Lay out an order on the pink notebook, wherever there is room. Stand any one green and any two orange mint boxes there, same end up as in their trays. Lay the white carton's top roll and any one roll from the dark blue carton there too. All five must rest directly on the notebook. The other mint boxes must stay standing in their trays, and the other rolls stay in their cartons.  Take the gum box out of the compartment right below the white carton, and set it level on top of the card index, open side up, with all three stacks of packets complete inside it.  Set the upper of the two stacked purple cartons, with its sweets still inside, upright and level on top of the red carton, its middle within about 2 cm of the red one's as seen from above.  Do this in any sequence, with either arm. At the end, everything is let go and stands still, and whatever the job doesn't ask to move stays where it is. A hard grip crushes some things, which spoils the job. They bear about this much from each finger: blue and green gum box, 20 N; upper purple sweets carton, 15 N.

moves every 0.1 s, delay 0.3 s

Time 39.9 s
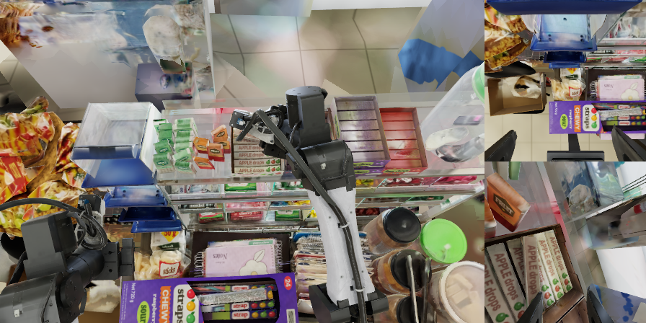C566 R512670350459565563531444577043 L431678284496589546600502504092

R484507494493491511500
R491515498491494508500
R496520501489496506500
R500518501490498505500
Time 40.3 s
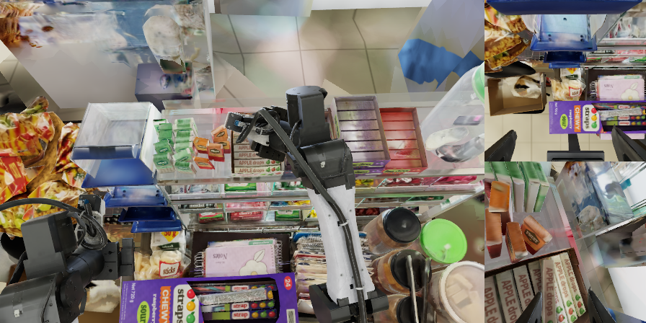C566 R504670347444562555529452583043 L431678284496589546600502504092

R502511502493499505500
R502505500495500504500
R502507500495500504500
R502507500495500503500
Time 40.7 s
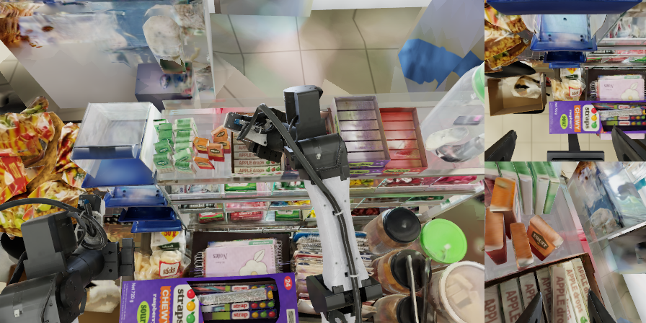C566 R503676348440564548528461588043 L431678284496589546600502504092

R503508501495499502500
R504510502495499502500
R504509504497500502500
R504505501
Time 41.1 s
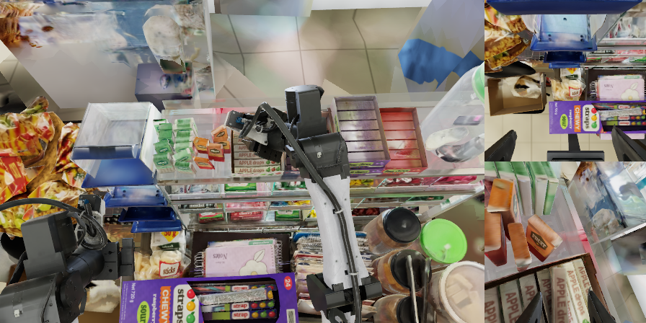C566 R502677348439564546529464589043 L431678284496589546600502504092

R503502498
R504499494
R504498494
R505498494
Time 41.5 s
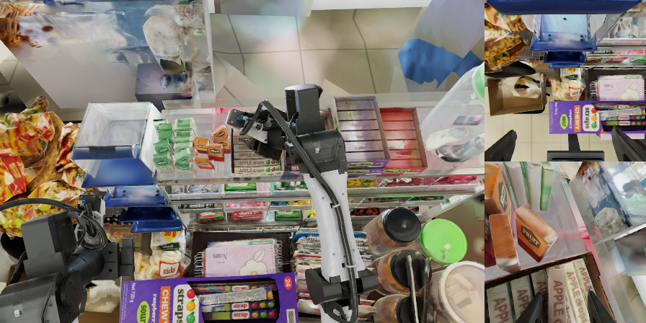C566 R502680350438564545529466589043 L431678284496589546600502504092

R504498495
R504498495
R504498496
R503498497
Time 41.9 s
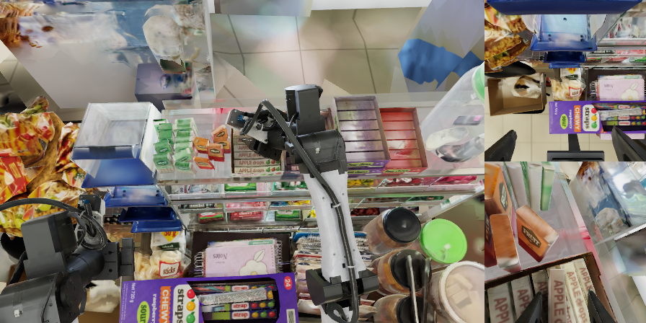C566 R502680350438564545529466589043 L431678284496589546600502504092

R502498498
R501498500
R500498500
R500498500
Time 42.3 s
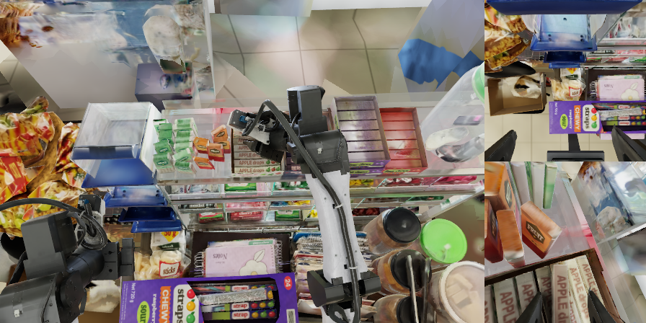C566 R503680349437565544530468590043 L431678284496589546600502504092

R500497500
R500498500
R500497501
R500498500
R500497501
R500498501
R500497501
R500498501
R500497501
R500498501
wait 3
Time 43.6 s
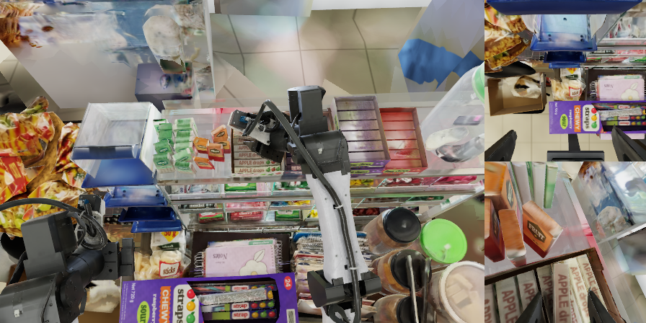C566 R503679348437564544530467590043 L431678284496589546600502504092

R500505501498500500495
R500508502497499500495
R499510503498499501494
R498519506496499501494
R498524504494499500494
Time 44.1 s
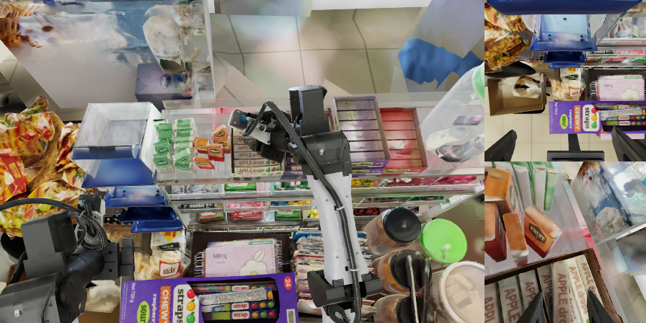C566 R504678348437564545530467589040 L431678284496589546600502504092

R498513501496499501494
R497512500496499501494
R497512500496499501495
R497512500496499501500
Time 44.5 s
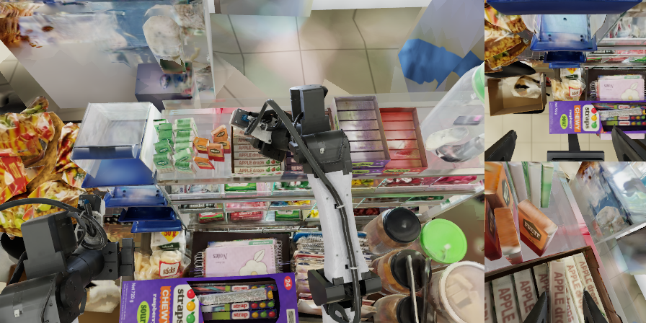C566 R504679349438564545530467590031 L431678284496589546600502504092

R497512500496499501500
R497511500496499501500
R498508501
R498507501
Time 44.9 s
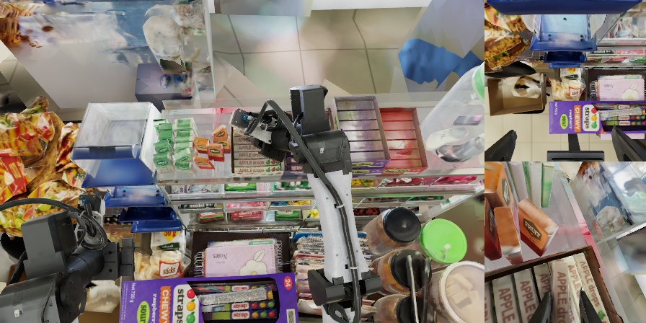C566 R504681349437565544530468590026 L431678284496589546600502504092

R499507501
R499507501
R500507502
R500506502
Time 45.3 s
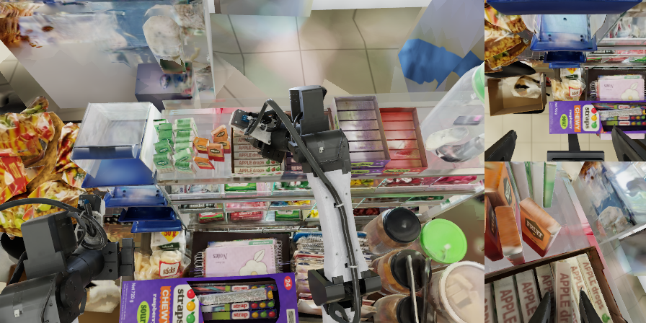C566 R504681349436564543530469590026 L431678284496589546600502504092

R500506502
R500505502
R500505501
R501505501
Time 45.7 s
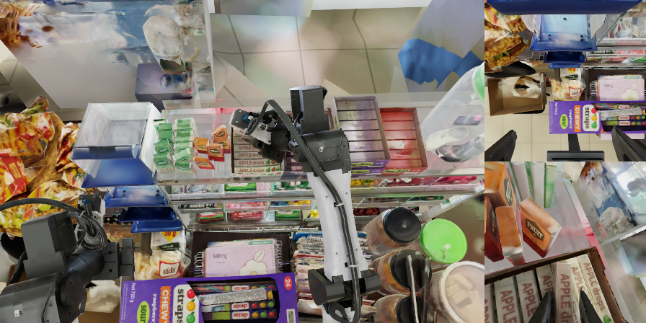C566 R503681349435564542530470591026 L431678284496589546600502504092

R501505501
R501505501
R501505501
R501505501
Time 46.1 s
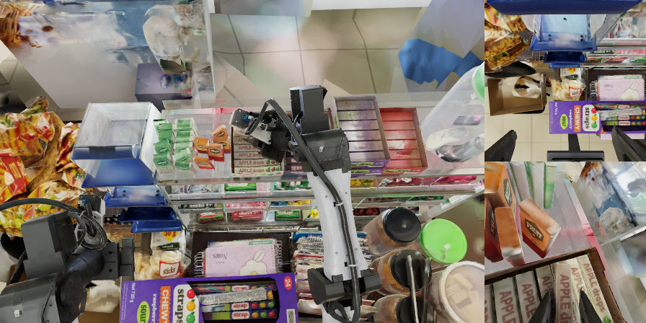C566 R503681349435564542530470591026 L431678284496589546600502504092

R501505501
R500504501
R500504501
R500504501500500499495
R500503501500500499495
R500504500499500499494
R501504500500501499494
R501503501500500499494
R501504499499501498495
R501503500499501498495
